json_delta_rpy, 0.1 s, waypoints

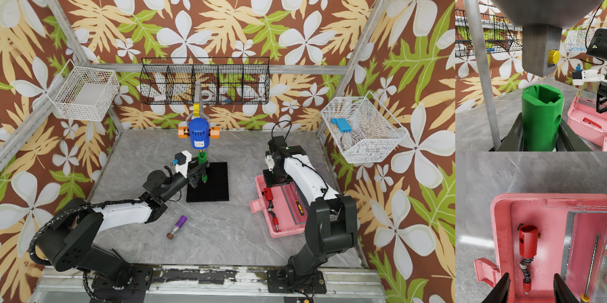R 323 -245 123, 17 2 -99, 19 -98 1, 44. L 347 34 243, 71 -70 10, -70 -71 0, 32. Camera -127 -66 871, 64 1 -77, 2 -100 0

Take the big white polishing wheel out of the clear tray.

{"right": {"position": {"x": -0.4, "y": 0.1, "z": -0.1}, "rotation": {"roll": -0.3, "pitch": 0.3, "yaw": 0.0}, "grip": 0.48}, "left": {"position": {"x": 1.5, "y": 1.4, "z": 11.0}, "rotation": {"roll": -1.4, "pitch": -1.4, "yaw": 0.7}, "grip": 0.21}}
